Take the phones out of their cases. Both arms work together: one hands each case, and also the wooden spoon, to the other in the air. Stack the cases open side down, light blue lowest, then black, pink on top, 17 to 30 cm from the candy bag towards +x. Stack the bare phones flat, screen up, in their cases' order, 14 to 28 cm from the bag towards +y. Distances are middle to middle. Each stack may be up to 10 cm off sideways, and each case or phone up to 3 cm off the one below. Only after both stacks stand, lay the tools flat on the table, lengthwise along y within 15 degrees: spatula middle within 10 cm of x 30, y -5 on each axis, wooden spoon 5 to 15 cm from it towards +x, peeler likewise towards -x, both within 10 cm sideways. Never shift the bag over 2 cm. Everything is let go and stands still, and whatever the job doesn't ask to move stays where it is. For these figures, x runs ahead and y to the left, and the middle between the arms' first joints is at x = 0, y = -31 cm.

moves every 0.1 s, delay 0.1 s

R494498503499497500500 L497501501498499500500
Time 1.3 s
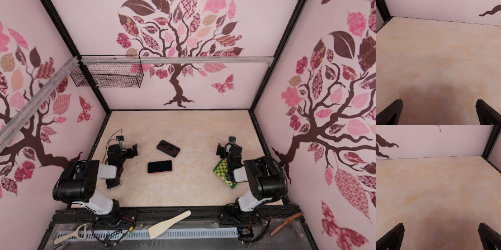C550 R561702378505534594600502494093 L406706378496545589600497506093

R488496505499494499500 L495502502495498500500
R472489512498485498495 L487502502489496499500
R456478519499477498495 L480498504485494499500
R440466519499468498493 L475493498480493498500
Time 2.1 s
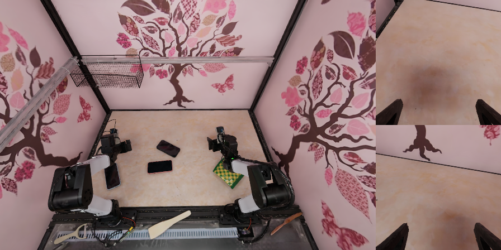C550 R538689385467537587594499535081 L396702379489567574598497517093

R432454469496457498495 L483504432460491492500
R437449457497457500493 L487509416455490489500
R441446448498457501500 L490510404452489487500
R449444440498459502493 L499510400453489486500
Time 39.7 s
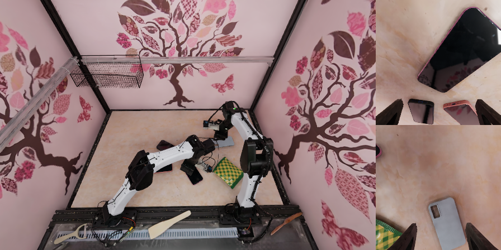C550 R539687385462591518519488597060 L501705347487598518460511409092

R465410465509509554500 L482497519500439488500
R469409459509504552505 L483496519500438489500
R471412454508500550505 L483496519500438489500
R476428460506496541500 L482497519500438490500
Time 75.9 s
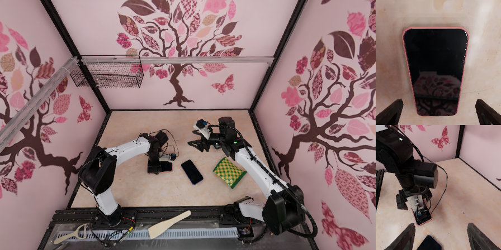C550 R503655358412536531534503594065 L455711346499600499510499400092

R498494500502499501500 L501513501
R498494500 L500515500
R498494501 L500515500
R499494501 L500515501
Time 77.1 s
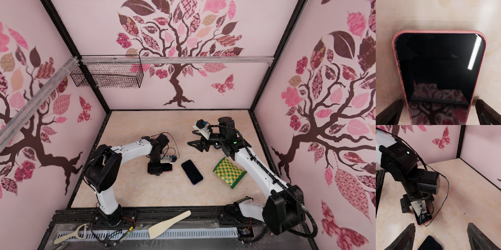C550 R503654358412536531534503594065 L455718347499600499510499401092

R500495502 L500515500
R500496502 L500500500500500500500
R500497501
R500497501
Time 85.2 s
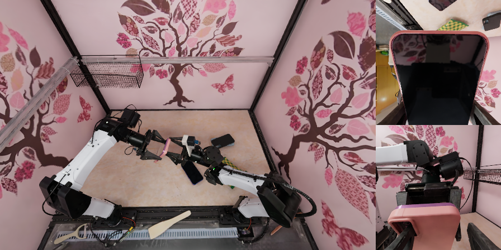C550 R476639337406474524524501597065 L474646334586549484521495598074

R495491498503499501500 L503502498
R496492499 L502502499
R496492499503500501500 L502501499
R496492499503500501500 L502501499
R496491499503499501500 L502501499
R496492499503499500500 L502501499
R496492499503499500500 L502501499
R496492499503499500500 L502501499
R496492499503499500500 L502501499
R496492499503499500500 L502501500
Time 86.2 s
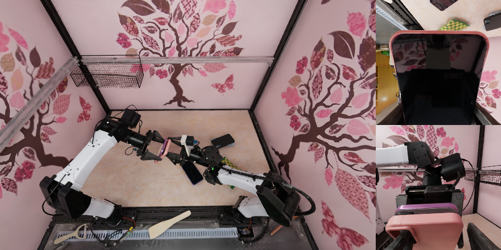C550 R476638337407473523524501597065 L474646333586549483522495597074

R496493499
R497497498 L499501503
R499499498 L498502504
L498502504
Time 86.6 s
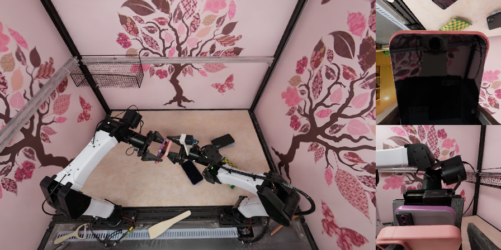C550 R475636337407473523524499597065 L475646332586548482523495597074

L498501504
L498501504
L498501504
L498501503
R500499498 L498501503
L499501503
L499501502
L499501502
L499501503
R500499499500500501460 L499501503
R500499499500500501460 L499501503
R501499502500501501460 L498501501
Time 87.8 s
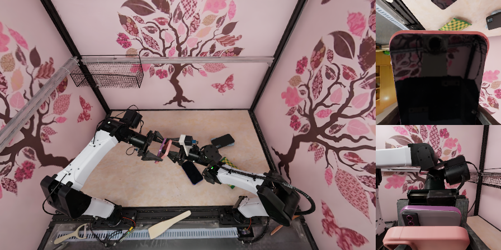C550 R474636336406473521522498597049 L475647333586548482523495597074

R501499502500501501460 L498501502
R501499502500501501460
R501499502
R501499502
R501498502 L499501501499499501514
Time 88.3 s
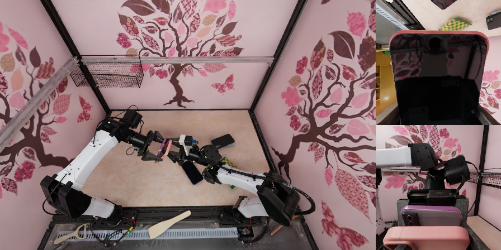C550 R474636336406473521522498597049 L475647333586548482523495597074

R501498502 L499501500499499501514
R501499502 L499501500499500501512
R502496501
R503492500502501503490 L499502501
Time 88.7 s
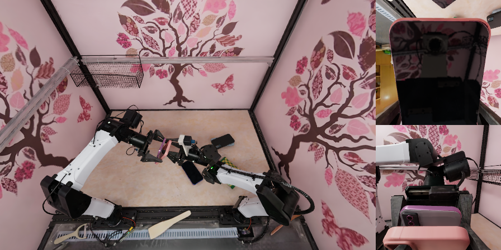C550 R474638337406475522522500597049 L475646332586548482524495597087

R504491500502501503490 L499502501
R504491500502501503490 L496502502
R504491500502501503490 L493502504
R504490500502501503490 L490502505499501503500
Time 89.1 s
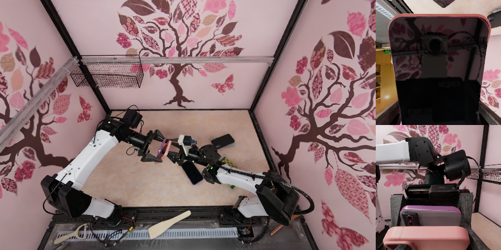C550 R474639337405476522522500597049 L475646333586547481524495597087

R504490500503501504490 L489502505499501503500
R504490499503501504490 L488503504498502503500
R503490499502501504490 L490503500498502503500
R504490499503501504490 L491503499498501503500
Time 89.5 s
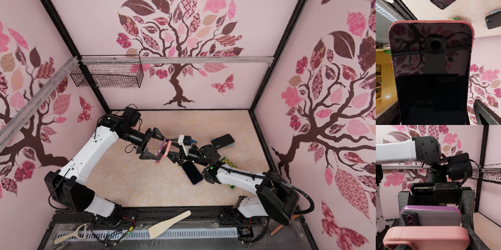C550 R474639337405476522522500597049 L473646335586548480525496597087

R504490500502501503490 L492503498499501503500
R504490500502501503490 L494503498
R504490499502501503490 L495503500
R504490499503501504490 L496503500
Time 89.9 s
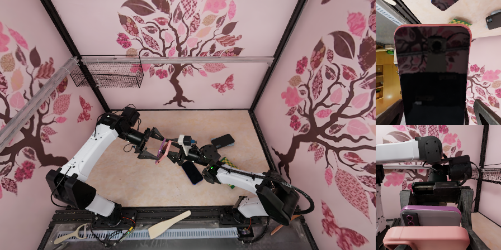C550 R474639337405476522522500597049 L472646335585548479526495596087

R504490499503501504490 L496503500
R504490500503501504490 L496503500
R504490500503501504490 L496504500
R504490499503501504490 L496503500
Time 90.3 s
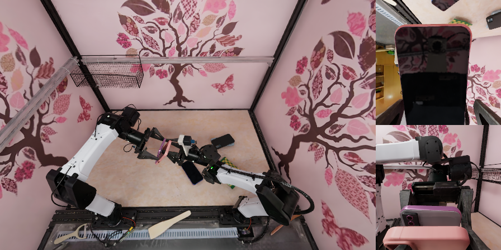C550 R474639337405476522522500597049 L472646335585548479527495596087

R503490499503501504490 L497503500
R504490499503501504490 L497503500
R504490500503501504490 L497503500
R504490499503501504490 L497503500
R504490499503501504490 L497503500
R504490499503501504490 L497503500
R504490500503501504490 L497503501
R504490500503501504490 L498503501
R503491499502501503490 L498503501
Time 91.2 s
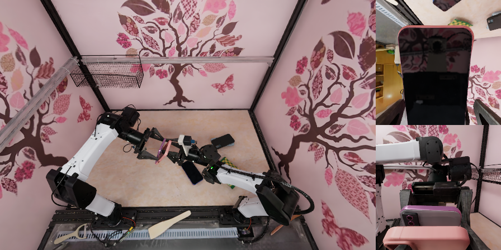C550 R474638337405476522522500597049 L471646335585548478526497596087

R503492499502501503490 L498503501
R503492499502501503490 L498503501
R503492500502501503490 L499503501
R503492500502501503490 L499503501
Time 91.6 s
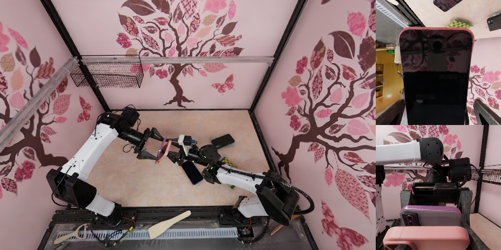C550 R474638337406475522522500597049 L471646335585548478526498597087

R503492500502501503490 L499503501
R503492500502501503490 L499503501
R503492500502501503490 L499503501
R503492500502501503490 L499503501
R503494500 L499503501
R502495500 L499502501
R502497500
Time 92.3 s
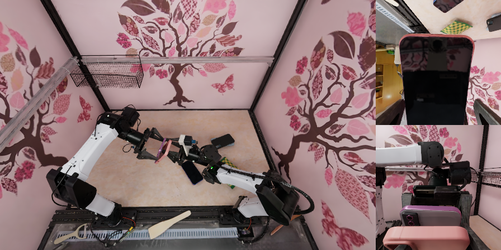C550 R474637336406473521522498597049 L471646335585549479526497597087

R501498500
R502498501
R501498501
R501498501 L500500500500500500460
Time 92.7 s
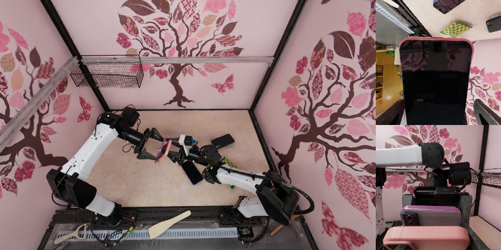C550 R474637336406473521522498597049 L471646335584549479526497597087

L500500500500500499460
L500500501500500499460
L500500501500500499460
L500500501500500499460
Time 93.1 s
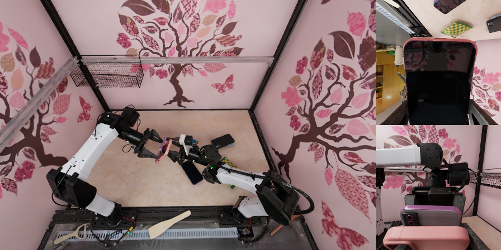C550 R474637337406473522523498597049 L471646335584549478526498597070

R505501498
R508503498
R517508498500501499490
R524514497499500498490
R524522511498503489490
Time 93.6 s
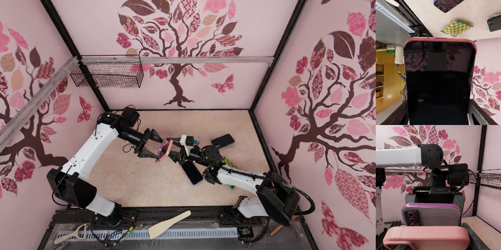C550 R476637337407472523524498597049 L471646335585548478527497596070

R519529526497504482490
R514541537492505472490 L501499498
R512549544488505466490 L502498497
R519550538485503464490 L502498497
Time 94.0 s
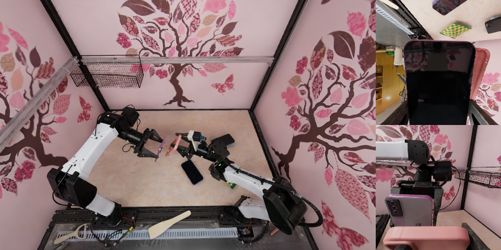C550 R485638346407481531533493594049 L470647335584550479526497597070

R526552530482501464490 L502498497
R533553519479499466490 L502498497
R538552509477497468490 L502498497
R537553514477499467490 L506505499501503503490
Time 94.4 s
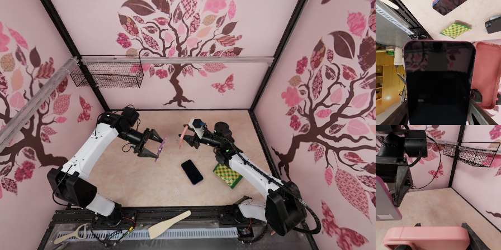C550 R494642360409509540539489591049 L470647335584550479526497597070

R535555522478501466490 L509511501502505507490
R533567538480503459490 L519531506506510519490
R536580547481505453490 L527546511510515529490
R544588545482502447490 L533560513516520537490
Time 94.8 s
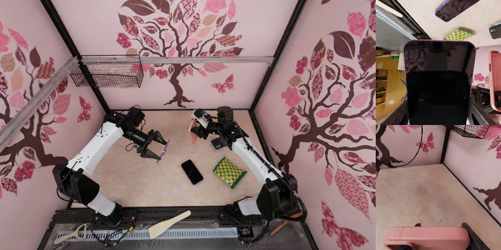C550 R504649376420539545542484589049 L475652335577558473533499594070

R553590536481499444490 L533568515521522542490
R563588522479492442490 L531570515527523543490
R569586510476487441490 L530568515532524543490
R575583494471480442490 L530562514536525541490
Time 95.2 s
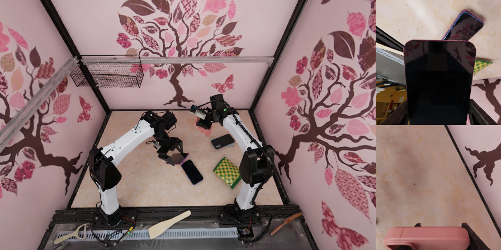C550 R516668397451575544535471589049 L490674336540586469558502581070

R579580481466476443490 L532557515540526539490
R574574468463475450490 L529551514540524534490
R568568460462475457490 L525546514539522529490
R549561455467480471490 L513541517530515520490
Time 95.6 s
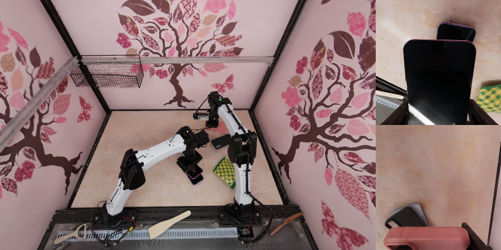C550 R535688405491596525506475597049 L505694333502600493579503561070

R533555457473486481490 L505537520523509513490
R520544461478491489490 L497527523516504507490
R513537466482495493490 L493522521512502505490
R509527470485496496490 L495512516509501504490
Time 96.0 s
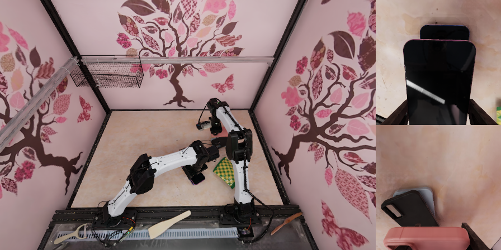C550 R543700401507599512491488599049 L508706334490599510585503553070

R508522470484497497490 L496505514508501503490
R507517469484498497490 L496500513507501503490
R507514470485498497490 L494500511506501504490
R507514469485499497490 L493500510506501505490
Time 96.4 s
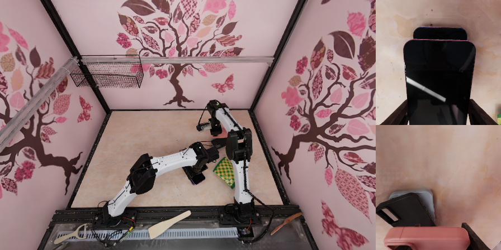C550 R543703402508599513490488599049 L509709335492599512585501552070

R507514469484499498490 L492500510506501505490
R507514467484499498490 L492500510506501505490
R507514467483499498490 L492500510505501505490
R507514467483499498490 L493500509505501505490
R507514467483499497490 L493500509505501505490
R507514467483499498490 L492500509505501505490
R507514467484499498490 L493500509505501505490
R507514468484499498490 L493500509505501505490
R507514467483499498490 L493500510505501505490
R507514466483499497490 L493500509505501505490
R507514466483499498490 L493500509505501505490
R507514467483499498490 L493499510505501504490
R507514467483499498490 L493499509505501504490
R507514467483499498490 L493499509505501504490
R507514467484499498490 L493499509505501505490
R507514467484499498490 L492499509505501505490
R506514468484499498490 L492499509505501505490
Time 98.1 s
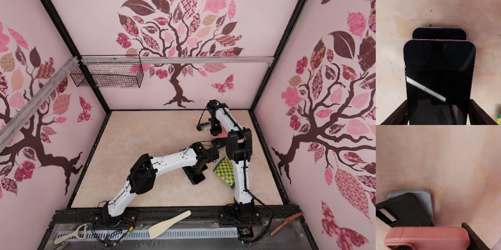C550 R543703402508599513490488599049 L509709335492599512585501552070

R506512470485499498490 L492499509505501505490
R506511470485499498490 L492499509505501505490
R506511470485499498490 L492499509505501505490
R506511470485499498490 L493499508505501504490
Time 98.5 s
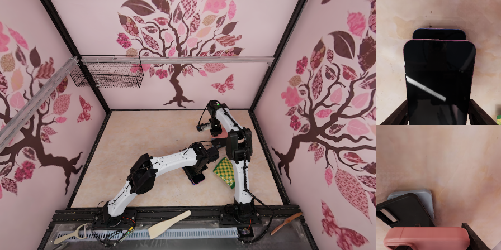C550 R543704402508599513490488599049 L508709335491599513585501552070

R506511470485499498490 L494500507504501503490
R506512471485499498490 L496500505502501502490
R505511473486499498490 L497500503
R504510476488499498490 L498500502
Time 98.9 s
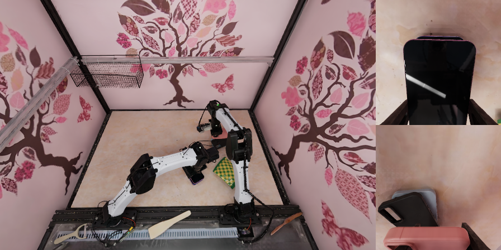C550 R544704400509599510489491599049 L507709337489598516586501552070

R503509479489499499490 L498500502
R503508480490499499490 L498500501
R503508480490500499490 L498500501
R503510479490500499490 L498502501
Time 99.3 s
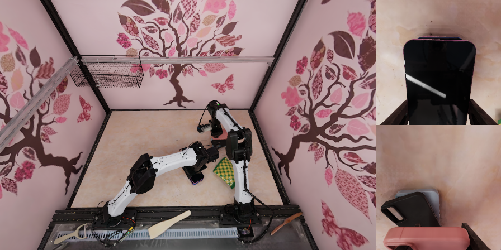C550 R544704399509599508489493599049 L507709337489598516586501551070

R504512478489500499490 L498503502
R505517476488500499490 L498508502502500501490
R506520476489500499490 L498513502
R507524474488500499490 L498518502502499502490
R507524474488499499490 L500518502
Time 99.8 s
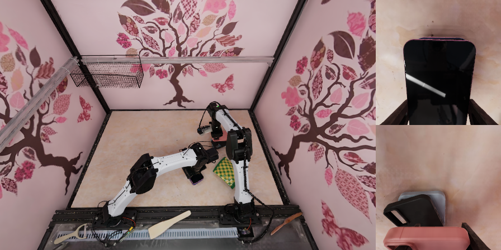C550 R545708397510599504489497599049 L506711337488598516586502551070

R505517478490499499490 L501516503
R504514480491499500490 L500513502
R502509482492500500490 L500508501
R502507482492500500490 L501504501
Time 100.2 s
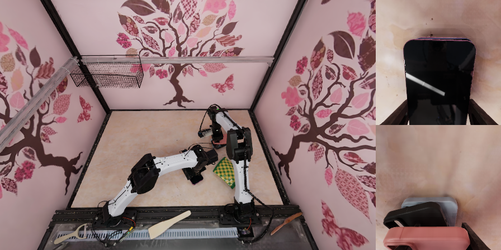C550 R546713394510599501488500599049 L506715337487598517586503551070

R502505483493500500514 L500504501502499500524
R502505483493500500512 L499504501502499500524
R502504483493500500511 L499504501502499500521
R503505478490500499500 L499503500
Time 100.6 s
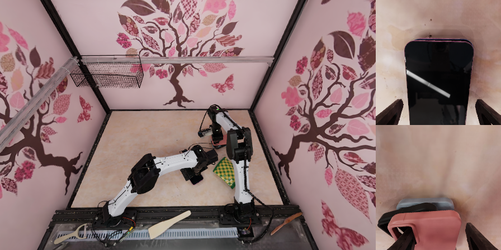C550 R546713396510599503488498599060 L506715338487598518586502551092

R503505478490500499500
R503505478490500499500
R502498479490500499500 L500493499
R501490480490500500500 L500485499
R509471477491505500500 L501467494500503500500
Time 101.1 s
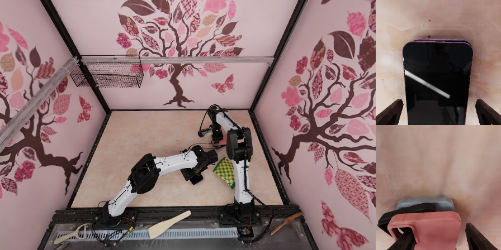C550 R546713395510599502488499599060 L506715338487597518586502551092

R517454477494510502500 L502451489499506500500
R543442464500527504500 L500450468496521501495
R566431449504542507500 L496456447493535502495
R576431431508553509500 L490466427491548503491
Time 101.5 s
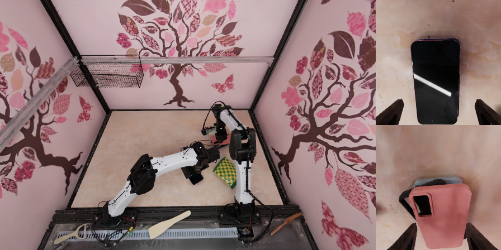C550 R555704390508600498502502600060 L507705335488598518590503544089

R572440424510558509500 L487474419489555503493
R554461417510558510500 L483482421488558502490
R540475417511558511500 L482486426488559500494
R527488418512558512500 L478490429488560499491
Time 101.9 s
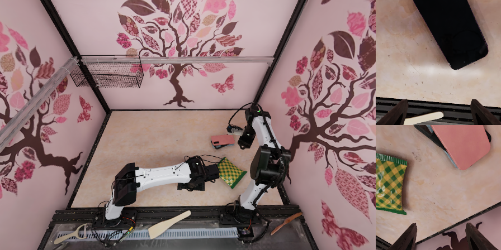C550 R582686365503600507558492581060 L501698310490599514599511491077

R519494420514558512500 L475491432488561498494
R509505425515558511500 L471495435488561497491
R501514430515557511500 L468498438488560497493
R501521440515554511500 L476510453490549496494
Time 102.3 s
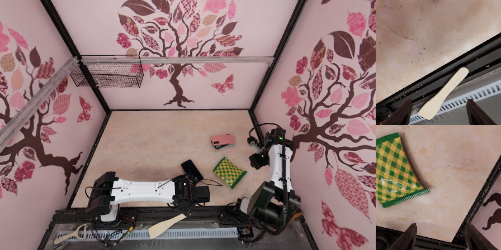C550 R590685335503598520594490532060 L489697289493600507576510436066

R505524448515553511500 L485520465492537496500
R516521454513549509500 L497524480494523496500
R522517457511545507500 L504523489495513495500
R530508455510540504493 L509512493496507494500
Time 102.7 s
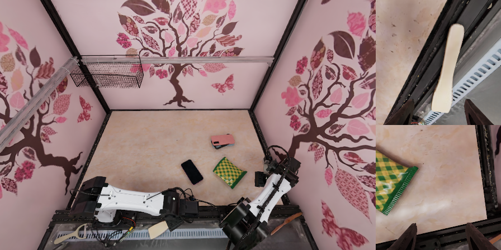C550 R595693314512595528596496473060 L481703280493600503549506413063

R534505451508536502493 L509505494497504495500
R530501444507532499492 L508500494497502496500
R524501440506528498500 L506500495497501497500
R513500435506527496494 L505500495497501497500
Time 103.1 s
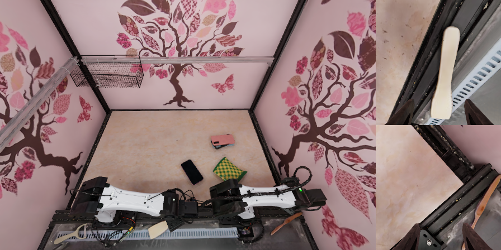C550 R607695293525594524571500429051 L482705280496600502546504411063

R506499434505526494500 L505500494497501497500
R501507450504518493500 L504500494497501498500
R499516467503510494500 L503500494497501498500
R500522489503501495500 L503500495497501498500
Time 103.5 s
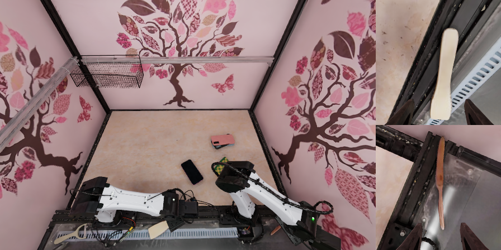C550 R608697270534593515541500409047 L482705280497600502546503411063

R501523500503498496500 L503500495497501498500
R504512505502497496500 L503500495497501498500
R504504505502497497500 L503500494498501498500
R504499505503498497500 L503500494498502498500
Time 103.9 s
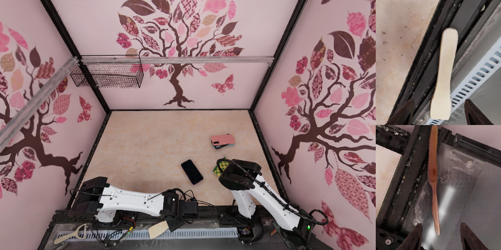C550 R607704267536592515540499408047 L482705280497600502546503411063

R502499506503498498500 L502500495
R501500507504499499500 L502500496
R500500508504499499500 L501500496
R500500508504499499500 L501500496
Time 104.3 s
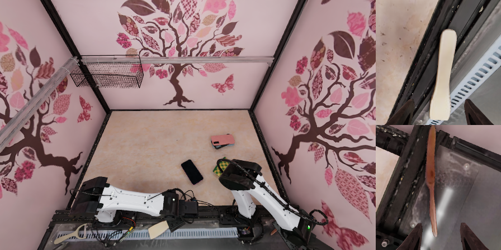C550 R608704267537592514541498409047 L483705280497600502546503411063

R500500508504499499500 L501500496
R499500508504499499500 L501500496
R499500508504499500500 L501500496
R499500508504499500500 L501500496
R499500509504499500500 L501499497
R499500508504499500500 L501498498
